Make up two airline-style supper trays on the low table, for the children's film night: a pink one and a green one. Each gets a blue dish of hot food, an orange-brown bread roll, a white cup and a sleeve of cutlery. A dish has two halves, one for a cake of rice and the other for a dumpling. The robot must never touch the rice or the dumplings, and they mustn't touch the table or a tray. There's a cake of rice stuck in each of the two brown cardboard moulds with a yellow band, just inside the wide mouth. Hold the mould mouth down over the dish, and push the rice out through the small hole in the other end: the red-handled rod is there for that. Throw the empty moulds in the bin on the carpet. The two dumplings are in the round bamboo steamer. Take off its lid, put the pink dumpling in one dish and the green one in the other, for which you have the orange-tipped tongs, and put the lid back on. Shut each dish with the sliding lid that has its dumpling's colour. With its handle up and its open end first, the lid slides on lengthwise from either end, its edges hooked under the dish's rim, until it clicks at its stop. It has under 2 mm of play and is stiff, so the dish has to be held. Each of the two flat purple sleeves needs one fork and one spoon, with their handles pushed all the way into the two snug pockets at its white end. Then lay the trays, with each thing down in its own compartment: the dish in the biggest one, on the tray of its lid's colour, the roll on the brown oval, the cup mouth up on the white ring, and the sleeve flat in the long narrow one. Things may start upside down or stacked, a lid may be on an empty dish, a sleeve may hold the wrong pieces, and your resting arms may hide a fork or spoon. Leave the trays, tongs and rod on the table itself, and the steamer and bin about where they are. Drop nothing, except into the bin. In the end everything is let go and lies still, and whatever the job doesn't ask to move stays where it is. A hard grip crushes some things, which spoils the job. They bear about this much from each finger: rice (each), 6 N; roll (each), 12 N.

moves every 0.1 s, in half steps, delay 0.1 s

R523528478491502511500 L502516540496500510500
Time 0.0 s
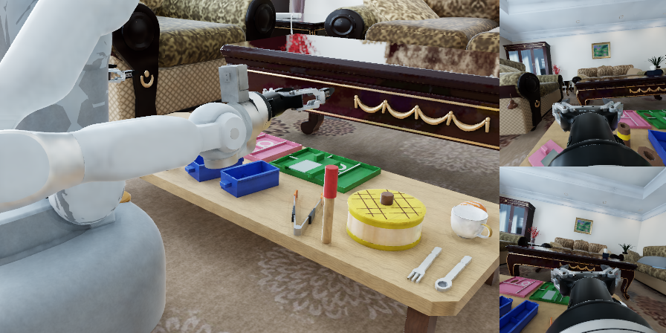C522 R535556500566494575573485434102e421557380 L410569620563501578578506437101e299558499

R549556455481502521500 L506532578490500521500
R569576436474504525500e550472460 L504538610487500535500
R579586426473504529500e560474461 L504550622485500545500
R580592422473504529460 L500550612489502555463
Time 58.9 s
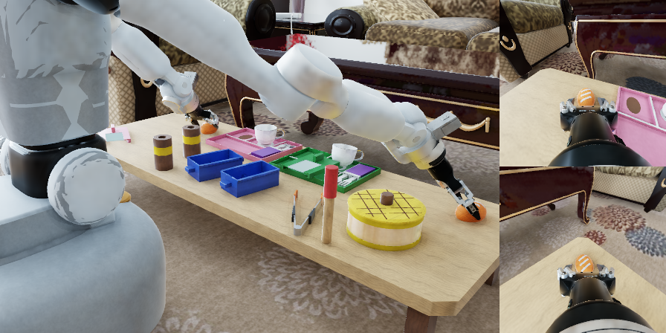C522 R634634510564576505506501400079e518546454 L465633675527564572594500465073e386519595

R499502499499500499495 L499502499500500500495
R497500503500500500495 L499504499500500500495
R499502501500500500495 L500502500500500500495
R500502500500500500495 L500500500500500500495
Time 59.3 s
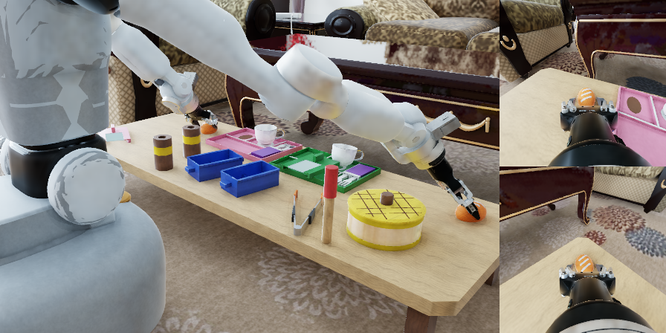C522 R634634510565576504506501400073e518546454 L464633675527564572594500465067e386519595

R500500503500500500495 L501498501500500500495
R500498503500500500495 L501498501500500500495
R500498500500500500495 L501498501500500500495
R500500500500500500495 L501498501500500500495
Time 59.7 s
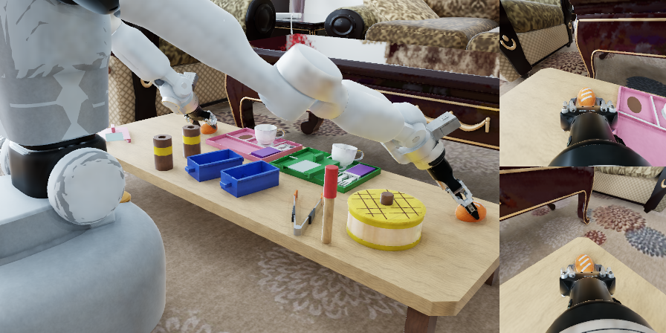C522 R634634510564576505506501400066e517546454 L464633675527565572594500465061e386519595

R500502497500500500495 L501498501500500500495
R501502496500500500495 L500498500500500500495
R500500497500500500495 L500498500500500500495
R500500497500500500495 L500500500500500500495
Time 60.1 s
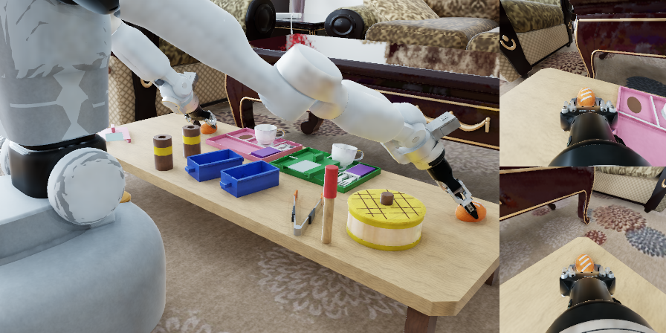C522 R634634510564576505506501400060e517546454 L464633675527565571594500465058e386519595

R500500500500500500495 L500500500500500500508
R500500500500500500495
R500500500500500500508
R500476500 L500478500
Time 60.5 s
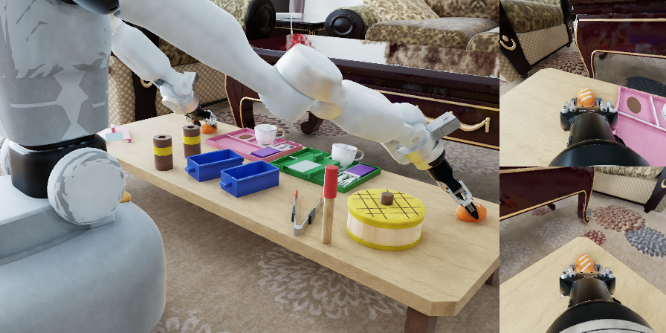C522 R634634510564576505506501400060e518546453 L464633675527565571594500465058e386519595

R500454500 L500456500
R491430520501494499500 L520442495501504499500
R476422538504490499500 L540448483500510500500
R451418567506482497500 L577466464500526500500e521466499
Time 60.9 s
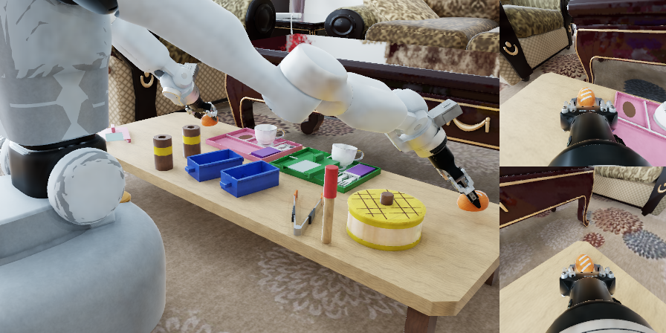C522 R634626509564576504507500400060e519545448 L465626675527564572593500464058e384514596

R434420587504478496500 L604478455500540500500e531476495
R418434605506474494500 L612500446501546501500
R412444608506472494500 L609512455501546501500
R410460605504472496500 L587516463500534500500
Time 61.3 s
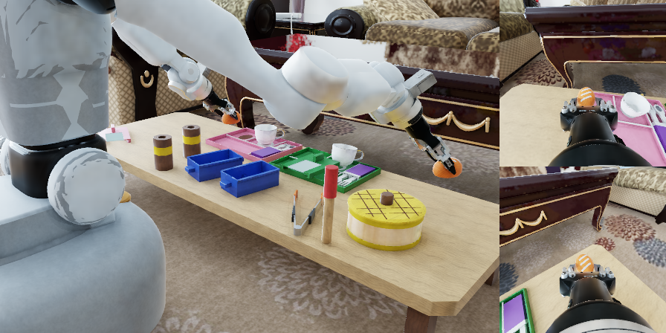C522 R620610527565574517522502403060e519545440 L488622664547564560579500438058e391510595

R410468605504472496500 L567510474500520500500
R407478608504472496500 L536506488501508501500
R404484608503472497500 L513502496
R404492608501472499500 L497504503
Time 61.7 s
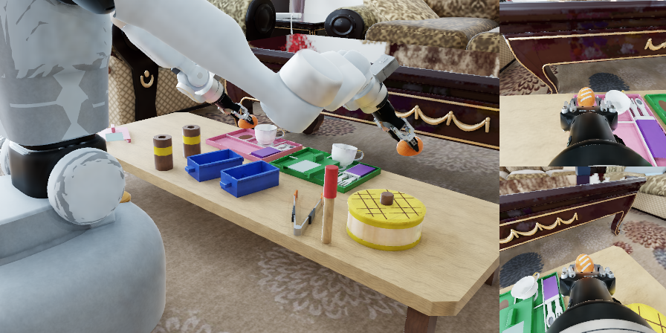C522 R602604547562572531540504409060e518547441 L500623659555565553570500428058e397513593

R407494608501474499500 L497504500
R407500608500474500500
R407504608497474500500e501490555
R411512604496476501500e501486564
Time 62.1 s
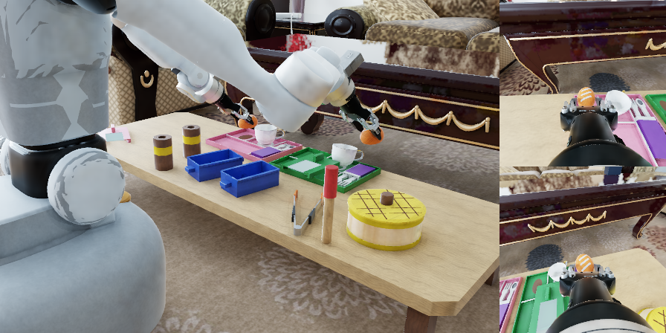C522 R582605569555572542557504418060e516548449 L500623659554564554570501429058e397513593

R414516604496476501500
R415528599494478503500 Le509492497
R415536597493480501500 Le510490496
R424550588493482501500 L503496500
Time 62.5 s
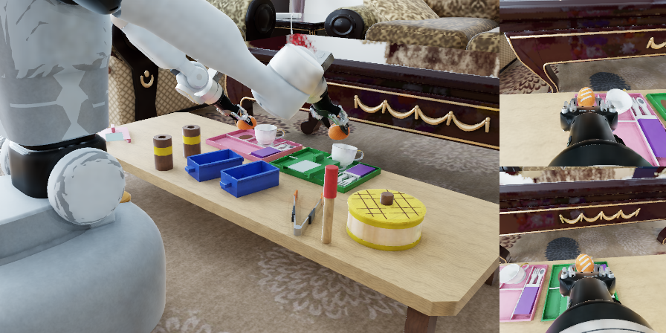C522 R564609590547574548570503428060e514547464 L499624659554565554570501429058e397512593

R430560583494484500500e474490579 L504494501
R454564556494488500500e478488563 L503496500
R468560539496490499500
R494536514
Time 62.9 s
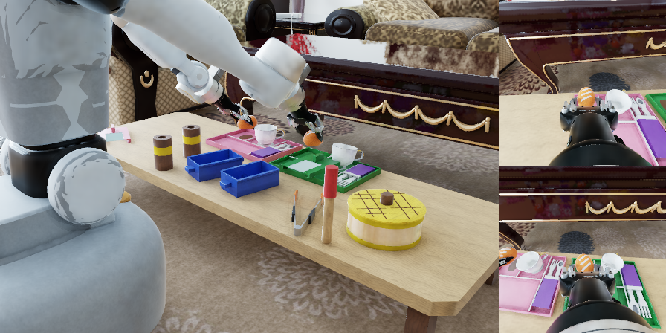C522 R550621605540576551578502437060e509546477 L499623659554564554570501428058e398512592

R500514503
R504498501
R500496503
R500496503
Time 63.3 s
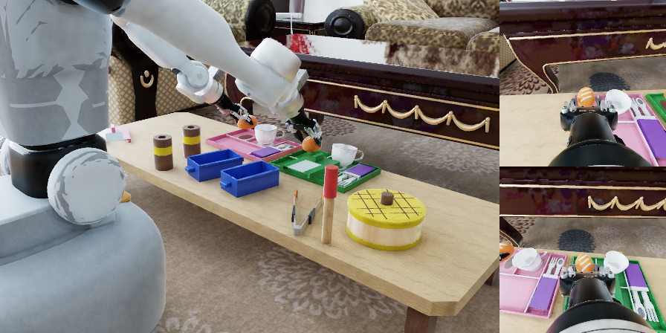C522 R550624606540577550578500437060e507547480 L499623659554565554570501429058e398512592

R500496503
R500496503
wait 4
R500514500499500501500 L496512496494500506500
R500528497 L493522490489500511500
R503532494497500503500 L496524496491500508500
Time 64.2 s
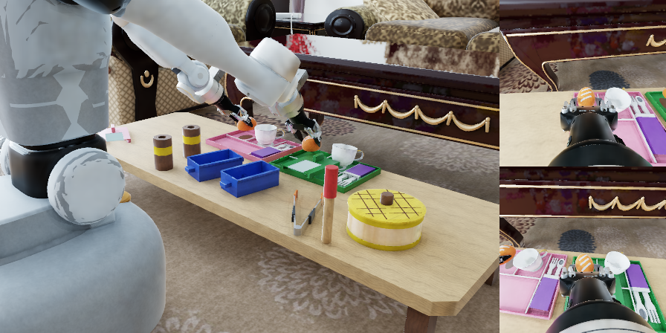C522 R549625607540576551578501438060e507547481 L499626658552568551570501428058e399512592

R501532493 L500524500494500506500
R501528493 L496532499
R500530492e501492507 L497532500
R500528492e504488507 L496524501
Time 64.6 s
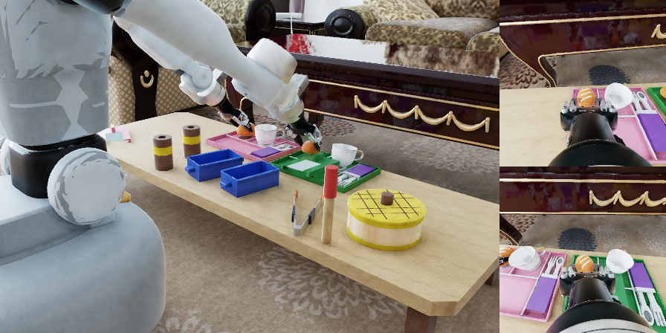C522 R550629607539577551578502438060e505547482 L499630657550572549569500428058e401514591

R500522492 L496516501
R500520489497500500514 L497508500500498500514
R499518487499500501512 L497506500500498500512
R499512493499500501508 L499506499500500500508
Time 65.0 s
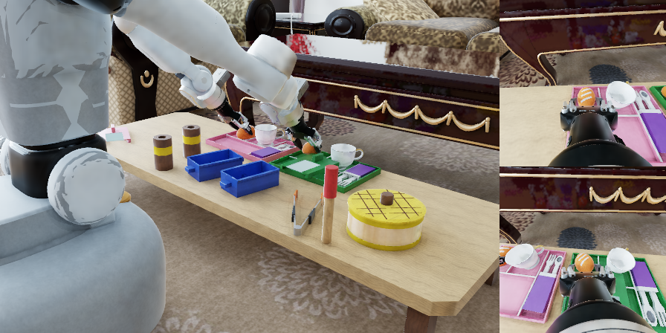C522 R549632607539577551578501438067e506546483 L499632658550571549570500428065e401516590

R503506494 L497506497
R501504496 L496506499
R500504497 L497504500
R500504497 L497504500
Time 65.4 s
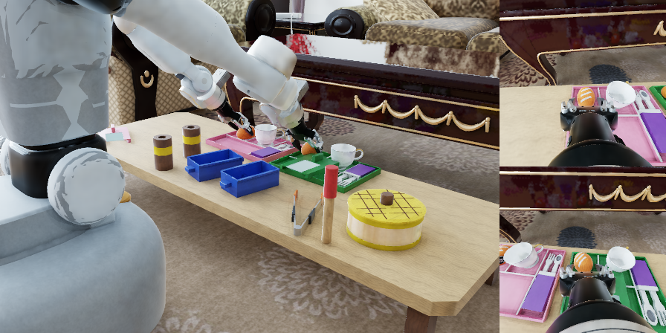C522 R550632606539577551578501438072e506546483 L499633657550571549570500428069e401516590

hold
hold
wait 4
R487474484 L485474484
R475448469 L469450469
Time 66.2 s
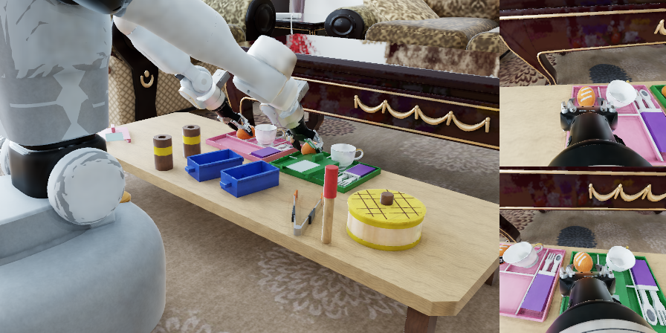C522 R550633606539577550578501438072e506546483 L498633657550571549570500428069e401517590

R469428460 L460430453
R467422454 L455428440497504500500
R480416430506494500500 L440428424499508499500
R488414411507492499500e555464385 L427424414500510497500
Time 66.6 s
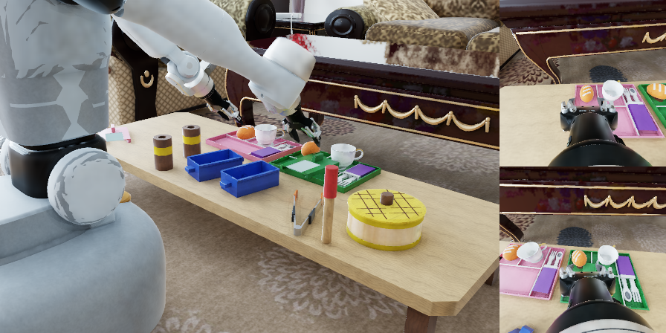C522 R546619594539577550578500438072e515544467 L489619649551571549570501428069e388500596

R496420395506494497500e552452376 L416436403499512499500
R490422398506492497500 L415440401499514496500
R487430392506490497500 L411452397499514496508e380462497
R491436385506490497500 L406460396499514496508e374476491
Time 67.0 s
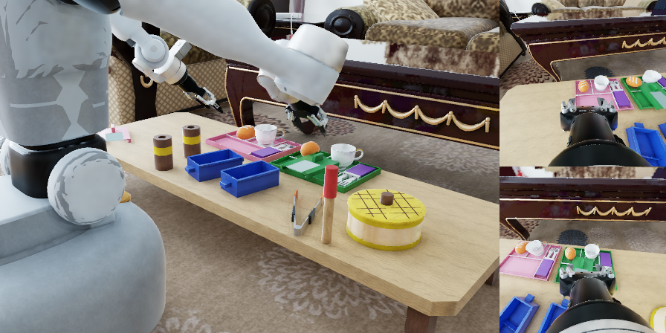C522 R546604572538575554581501441072e523536442 L472605632556569546563500423070e367487598

R491444383507490499495 L407468393499518496506
R491446383509490497495 L405474394500520494500
R494452380507490496495 L401488396501522493500
R493456378509488497495 L401496393500524492500
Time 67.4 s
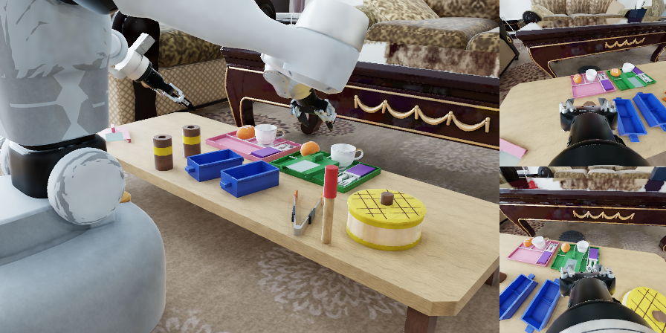C522 R546594548535572559584502447067e523523413 L453598612565565539552499415077e341484593

R496462375510488496495 L399514397500528492500e342546433
R497468371509488494495 L402528400502532490500e362540428
R492478371509486494495 L416558420503540486500
R494482368509486494495 L429582433504548484500
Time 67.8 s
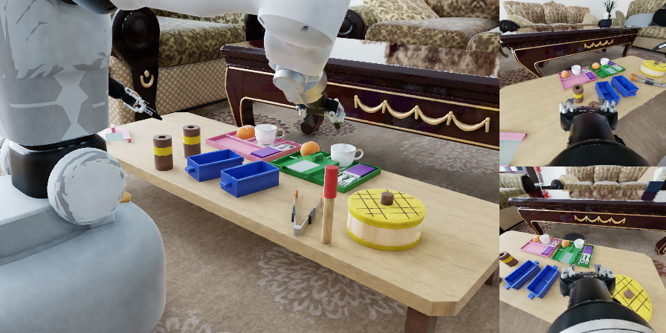C522 R545585522532566568589503455061e513504388 L435601591578558523529498404077e314492581

R495490366507486496495 L454586475507540490500
R498498418503492497500 L474560505503518497500
R500502417503492497500 L495542535504512490500
R494496394511484494500 L501530518504514493500
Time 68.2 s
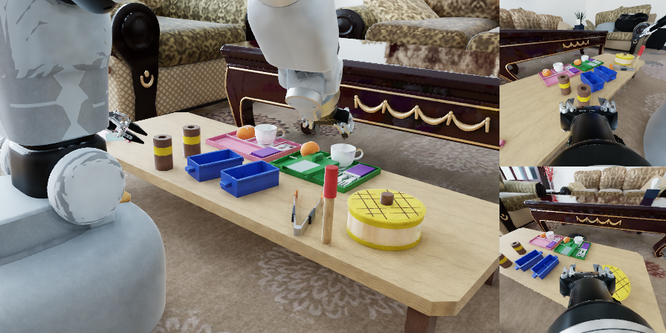C522 R544583501526561574593503464056e499486375 L427615583586552502503499400077e298512567

R505512356509486494500 L498516516
R496530364509486494500 L503498506
R494540374509486494500e504474513
R487558426507486496500e528510517
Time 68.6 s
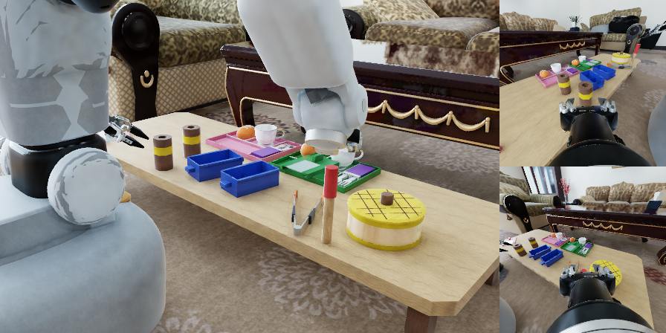C522 R542584477519553583597502477056e493476373 L427618585587550500500500400077e296520562

R486568474504490496500
R486540503504494499500
R497512497
hold
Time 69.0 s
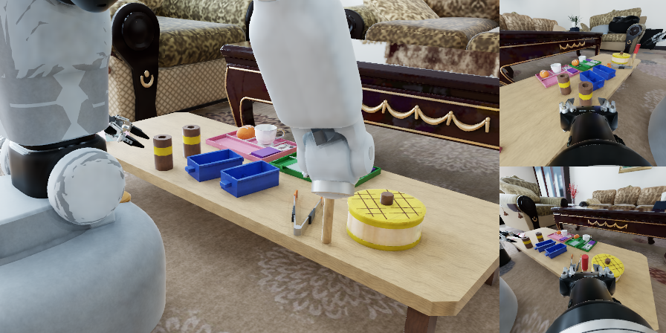C522 R540594471515550586598501482056e498479375 L427618585587550500500500400077e296521562

hold
hold
R504510516499490499500 L520510500500496500500
R511520531499482499500 L538522499500492500500
R519520543501484499500 L545522498499492499500
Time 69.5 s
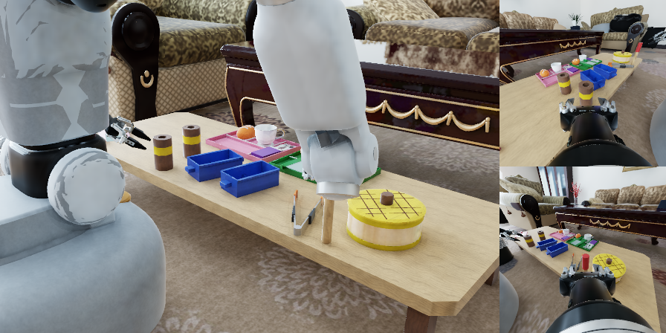C522 R539595473510550586599501487056e499481376 L429620586586551502501500400077e297525561

R518522541501488499500 L542520501
R511522540500494500500 L540518503
R508520540 L537516503
R505512528 L525512503
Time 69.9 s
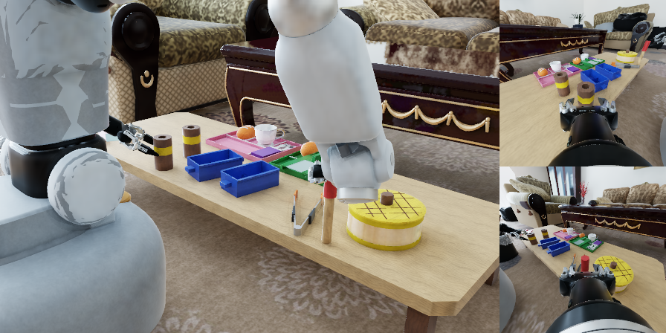C522 R542600480505550586600501494056e504489378 L437624585586550503504500400077e299537556

R503504517 L514506503
R504500507500500497460 L504502501500500500460
R503498506501500499460 L501500501500500500460
R501498504500500500460 L500500500500500500460
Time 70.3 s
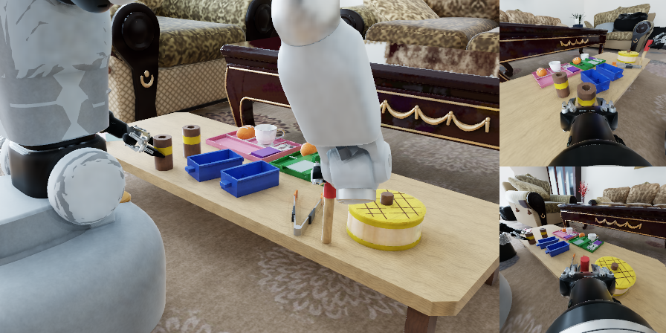C522 R542602483505550586600500494035e505492379 L440625586586550503504500400059e301541556

R500498503500500500475 L500500500500500500460
R500498503500500500475 L500500500500500500460
R500498503500500500475 L500500500500500500460
R501474501 L500478500
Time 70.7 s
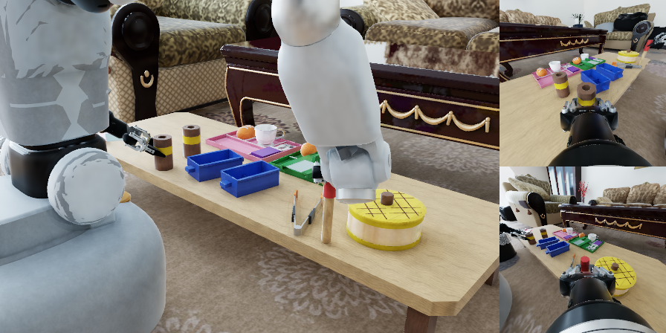C522 R542602483505550586600501494026e505491379 L440625586586550503504500400052e301541556

R501450501 L500458500
R497422511 L513438493501498499490
R487408521503496500490 L521434485
R468392545503484500490 L551430461507488499490
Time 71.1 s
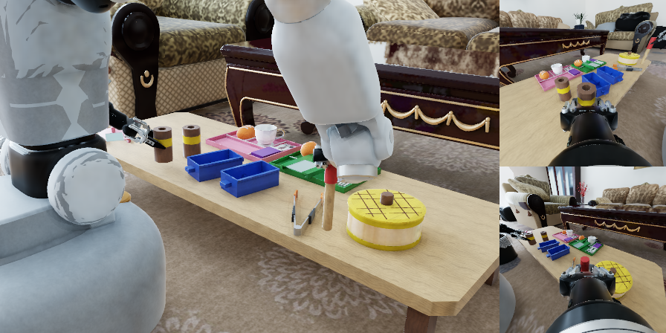C522 R542594483505551586600501494026e502486376 L440619586586551505506500400052e299536558

R457386562501474499490 L577432450513476502490e510564462
R445390581503462497490 L603434419511474497490e538624435
R438406588501452499490 L611438422511470494490
R434422598503450500490 L614456416501482493490
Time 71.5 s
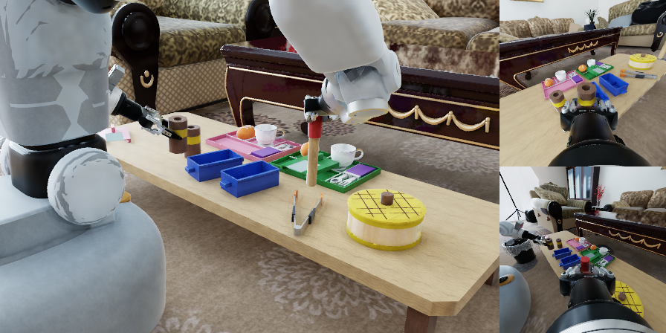C522 R531571496485551585599502517026e498483374 L455608578581553526524510404052e305550550

R435430602504454499490 L617464417493496490490
R431444607504460499490 L611478428490502490490
R428452609504466499490 L610490429487508493490
R425462609501474499490 L601504435490506496490e599552498
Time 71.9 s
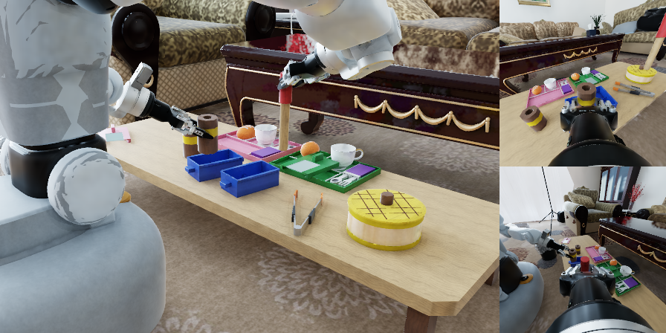C522 R516559517459550576588501547026e508498382 L477603561582550526528505404052e324573541

R424466611501480499490 L598506440494500497490e600546494
R421474608503486500490e543590581 L580520444
R421480605503492500490e534590584 L564522454
R434488587 L531516481
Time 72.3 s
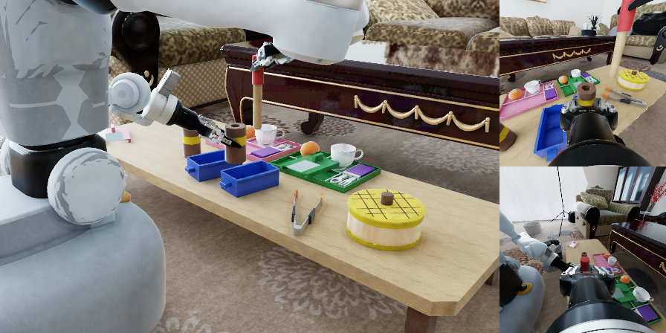C522 R501554539450551570582501558026e519514398 L495606550583550524527501404052e341581539

R444492571 L511504494e511496520
R471496536 L501496504e504492524
R487498510 L501496501
L501496499
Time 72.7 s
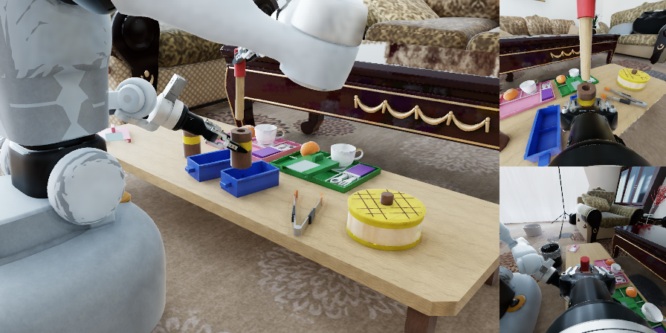C522 R492553551449550570581500559026e522523408 L497608548583550524527501404052e345582540

L501496501
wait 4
R500514500 L500512500
R501528499 L499526499
R501538499499498501490 L496536499
R501538499 L494538497
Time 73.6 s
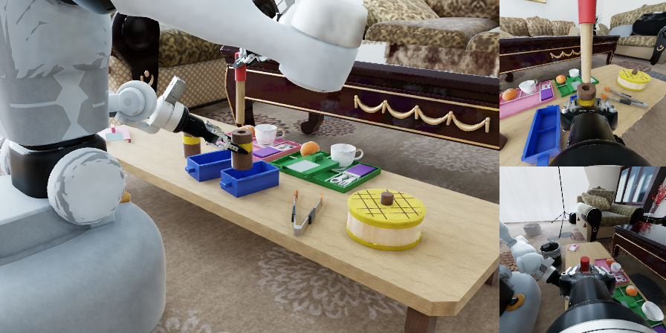C522 R492555551449550570581500559026e522523408 L498609549584549524527501404052e344582540

R501536499 L497524497e503494520
R501536499 L497514497e505492526
R500522500
R500508500
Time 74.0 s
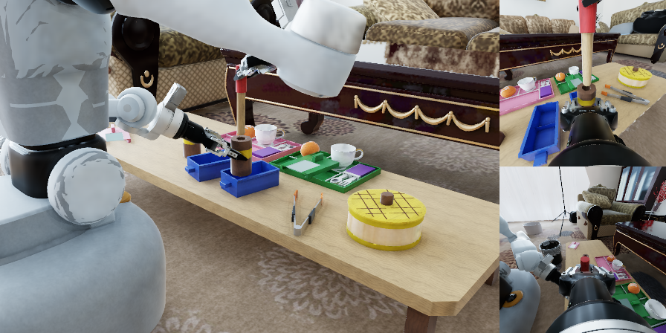C522 R493563550448550569581501559026e521525408 L498613548583550524527501404052e344581543

L499504499
L499504499
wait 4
R497504500
R496510499
R496514499
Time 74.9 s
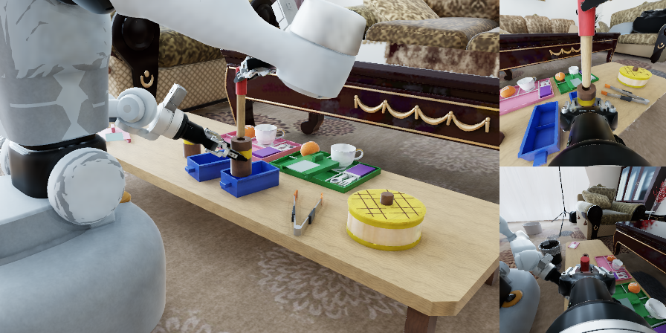C522 R493564550449550570581501559026e521526408 L497613548583550524527501404052e344581543

R497518497
R499512499
R500512500
R500516500
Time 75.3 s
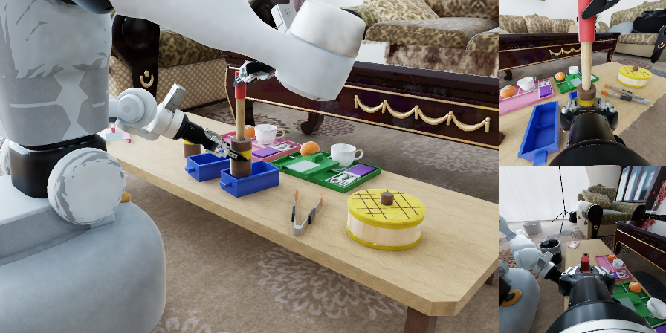C522 R492566550448550570581501559026e521526408 L497613548583550524527501404052e344581543

R499514499
R497508497
R497504497
R497504497
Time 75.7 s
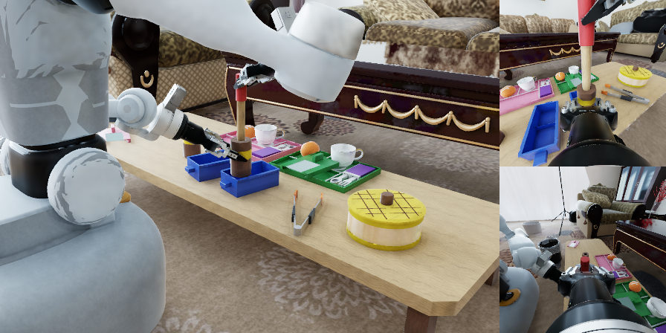C522 R493568550449550570581501559026e521527408 L497614548583550524527501404052e344581543

R497502497
R497502497
R497502497
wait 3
R499520499
R499540499
R500552500
R500550500
R500544500
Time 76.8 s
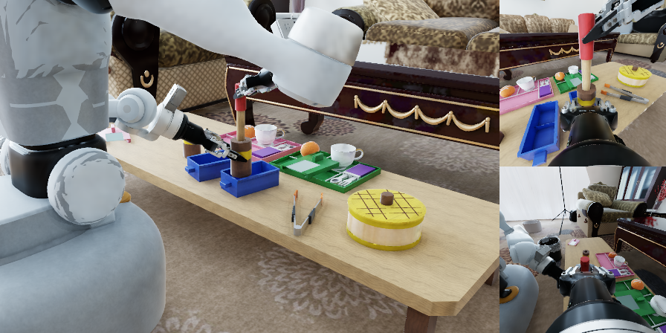C522 R492575550448550569580501559026e520529409 L497614548583550524527501404052e344581543

R501538501
R501536501
R501534501
R501536499
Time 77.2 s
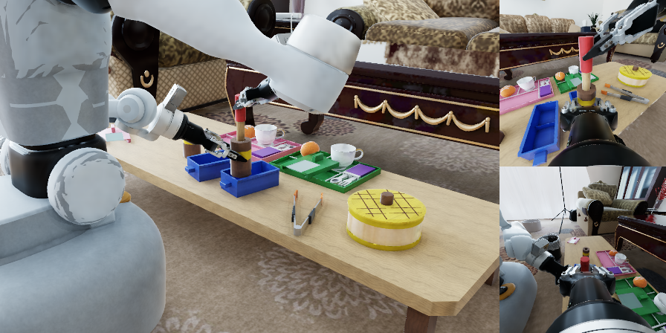C522 R492582550448550570580501559026e520531410 L497614548583550524527501404052e344581543

R501538499
R503544497 L503494500
R503540497 L501496501
R503528497 L501496501
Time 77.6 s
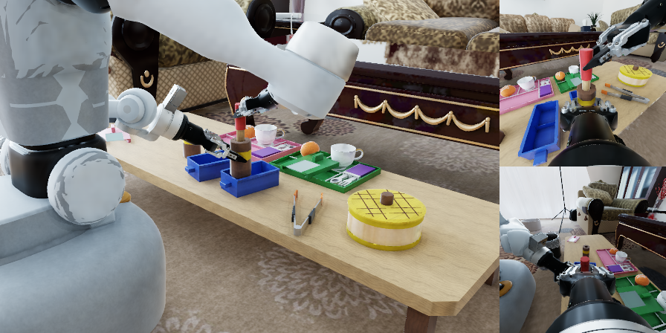C522 R492587550448549570580500559026e519533410 L497614548583551524527501404052e344581543

R501518499e493514501 L501496501
R501512499e494512500
R501508499
R501508499
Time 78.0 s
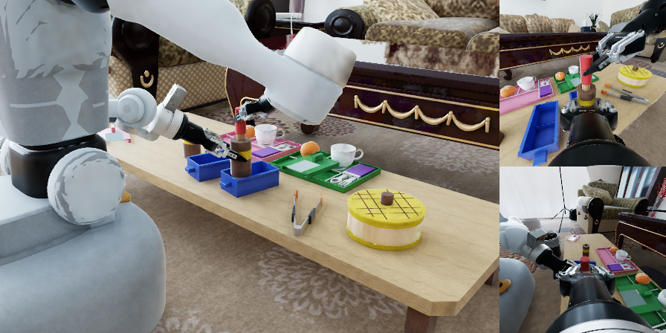C522 R492589550448549570580500559026e518535411 L497614548583550524527501404052e344581543

R501508499
R500506497
R500506497
R501506499
R501504499
R501504499
R501504499
R501504499
R500504497
R500504497
R500504497
R500504497
R500470497
R500434497
R499400501 L497504503
R490384504506496500490 L490522507501498507490
